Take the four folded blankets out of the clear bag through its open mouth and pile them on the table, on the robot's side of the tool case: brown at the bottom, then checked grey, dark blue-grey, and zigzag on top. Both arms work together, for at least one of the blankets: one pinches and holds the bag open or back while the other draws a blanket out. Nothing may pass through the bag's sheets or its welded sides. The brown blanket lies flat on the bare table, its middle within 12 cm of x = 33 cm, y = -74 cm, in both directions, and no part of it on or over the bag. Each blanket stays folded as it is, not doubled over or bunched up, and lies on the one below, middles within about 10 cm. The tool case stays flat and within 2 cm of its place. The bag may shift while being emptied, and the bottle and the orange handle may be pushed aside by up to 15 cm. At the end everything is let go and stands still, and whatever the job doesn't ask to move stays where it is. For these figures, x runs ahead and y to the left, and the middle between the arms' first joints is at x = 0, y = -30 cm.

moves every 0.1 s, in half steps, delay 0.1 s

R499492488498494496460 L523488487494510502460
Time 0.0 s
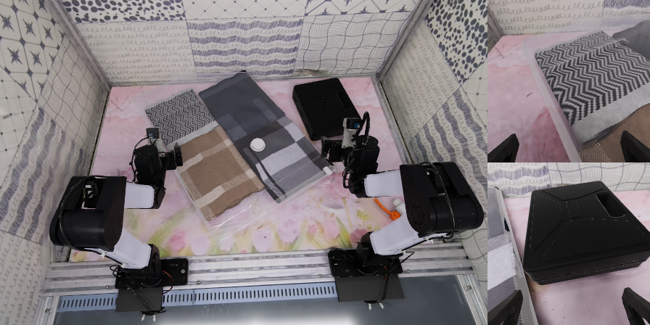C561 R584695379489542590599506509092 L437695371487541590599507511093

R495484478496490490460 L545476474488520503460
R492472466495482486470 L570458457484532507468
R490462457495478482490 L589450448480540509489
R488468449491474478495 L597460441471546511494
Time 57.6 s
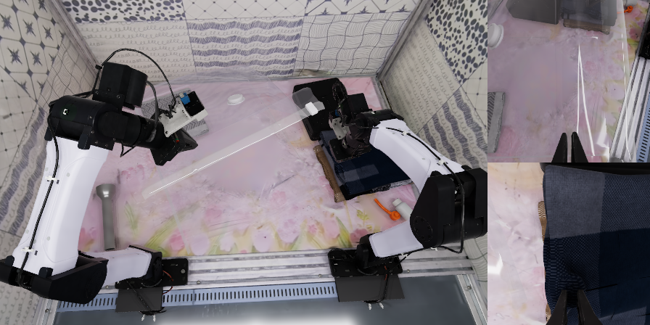C561 R582689358504597524596490526009 L479631331559576527544498410003

R491522478490500502491
R495524472488500499491
R495524470486500499491
R497522472488500499491
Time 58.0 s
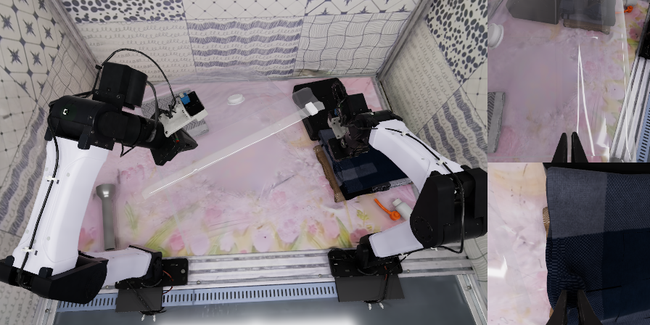C561 R580690358502597524596491526009 L479631331559576527544498410003

R501516476490502498491
R503512480490502498491
R505506486492502498491
R504504490494502498491
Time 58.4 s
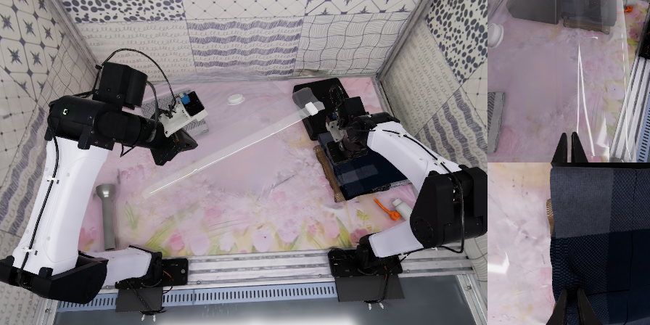C561 R580691356502598521596492526009 L479631331559576527544498410003

R504502494
R504500498
hold
hold
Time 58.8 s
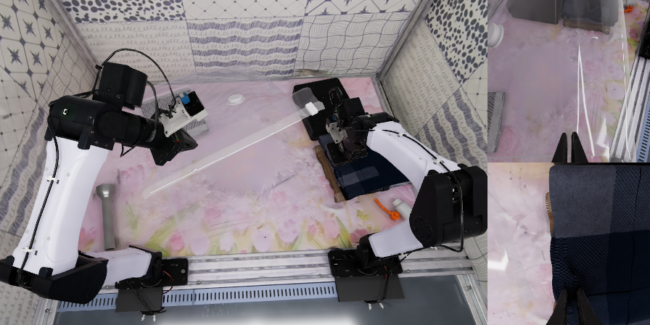C561 R580692355503598519596492526009 L479631331559576527544498410003

hold
hold
R496476494500498506535
R495454488498494510535
R493434480499492512525
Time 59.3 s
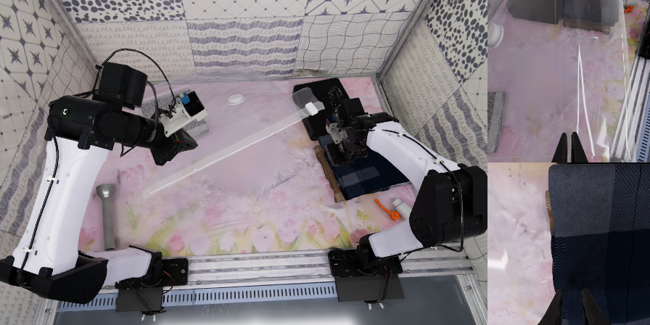C561 R580691353502599516596494526042 L479631331559576527544498410003

R491420480503488514500
R496426466512476511500
R498440454516466505500
R503454444526452501500
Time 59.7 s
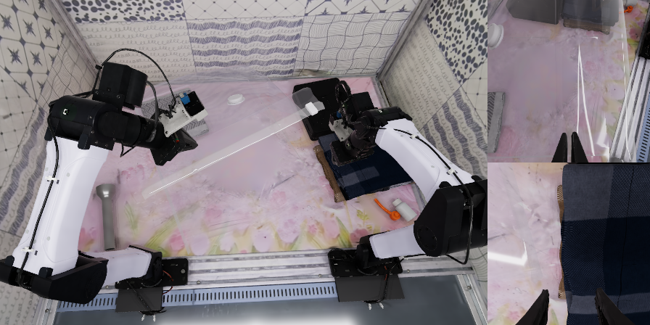C561 R579681349496598520595497532043 L479631331559576527544498410003

R505468436532442498500
R505478438538432496500
R500480452544424494500
R480486465548412492500
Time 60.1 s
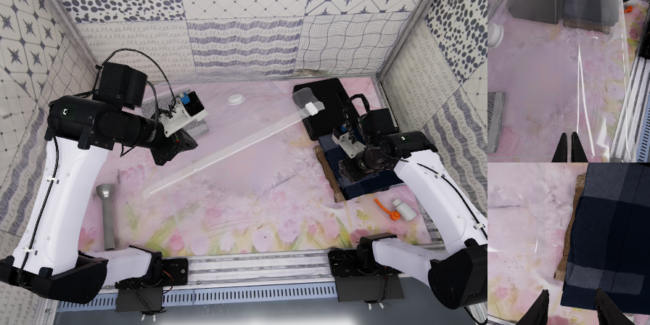C561 R582678337490594532583490555043 L479631331559576527544498410003

R459492474551402488500
R413500476557382483500
R377504476565364479500
R337508476571352475500
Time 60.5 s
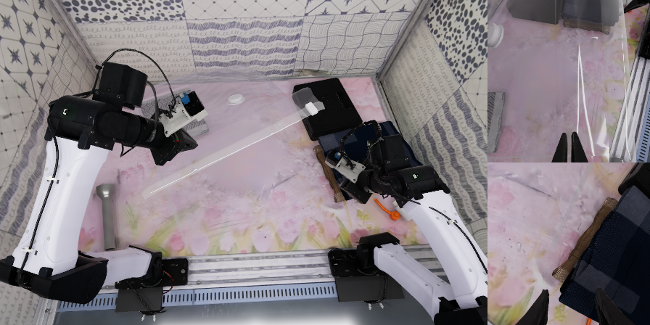C561 R572680328475587542543471586043 L479631331559576527544498410003

R321508481575352478500
R310504491577370482500
R310502503575388486500
R319496517566426497500
